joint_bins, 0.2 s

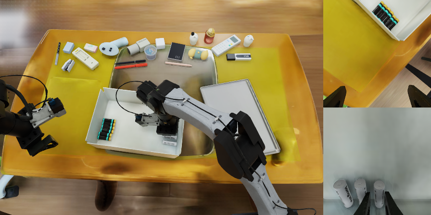R joints 42 137 115 -74 4 -36, 332 -30 22, -4 -14 -99, 98 -20 -1, 23. L joints 16 89 79 -75 16 73, 291 348 165, 16 -24 -96, -84 -54 0, 91. Camera 36 21 818, 44 -3 -90, -6 -100 0

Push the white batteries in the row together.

129 128 126 129 128 128 78 128 128 128 128 128 128 254
